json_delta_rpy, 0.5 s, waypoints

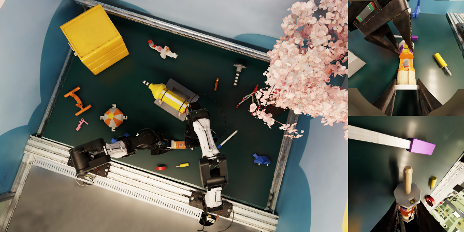R 240 -120 37, -47 7 -88, -86 -25 44, 35. L 209 -40 23, 24 -83 -50, -96 -29 1, 44. Camera 173 -67 1404, 12 4 -99, 30 -95 0

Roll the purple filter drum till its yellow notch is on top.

{"right": {"position": {"x": 4.1, "y": -1.6, "z": 9.0}, "rotation": {"roll": 0.0, "pitch": 0.1, "yaw": 0.5}, "grip": 0.67}, "left": {"position": {"x": -0.1, "y": 0.2, "z": -0.3}, "grip": 0.00}}
